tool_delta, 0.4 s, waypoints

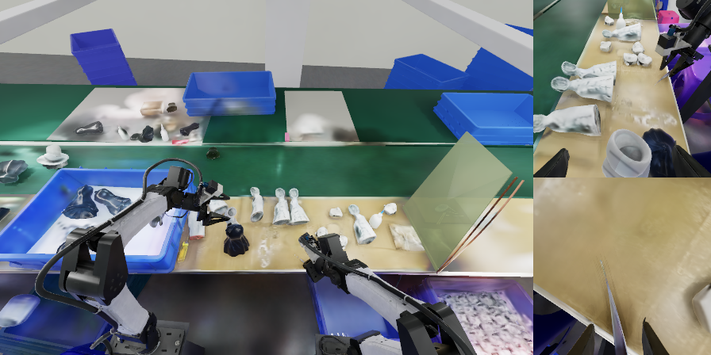R 166 817 300, -28 87 42, 83 0 56, 36. L -132 654 430, 91 40 7, 8 -2 -100, 81. Camera 846, 1 75 66, 100 -1 0

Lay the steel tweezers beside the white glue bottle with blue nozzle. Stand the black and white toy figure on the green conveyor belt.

R489500513499499502499 L482503521499496491499
